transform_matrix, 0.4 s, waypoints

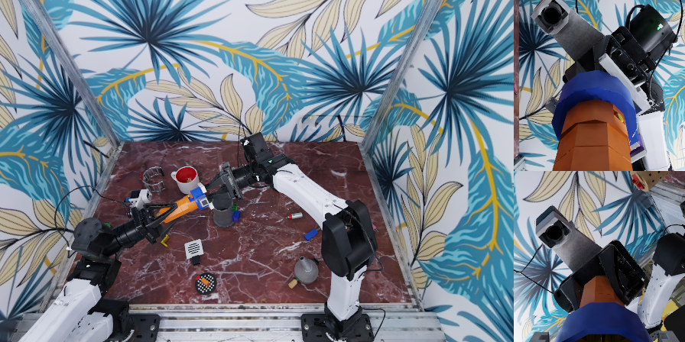R 286 65 285, -32 92 -22, -55 -37 -75, 24. L 232 140 280, 50 -86 7, 0 7 100, 38. Camera -109 -65 883, 62 -1 -78, 0 -100 1
right matrix: 0.771 -0.548 -0.323 0.286 0.119 -0.374 0.920 0.065 -0.625 -0.748 -0.223 0.285; gripper: 0.024
left matrix: 0.866 -0.004 0.500 0.232 0.499 0.074 -0.863 0.140 -0.033 0.997 0.066 0.280; gripper: 0.038

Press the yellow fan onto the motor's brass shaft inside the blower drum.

right matrix: 0.770 -0.546 -0.330 0.289 0.126 -0.377 0.917 0.051 -0.625 -0.748 -0.222 0.288
left matrix: 0.859 -0.001 0.512 0.234 0.510 0.073 -0.857 0.141 -0.036 0.997 0.064 0.280; gripper: 0.024
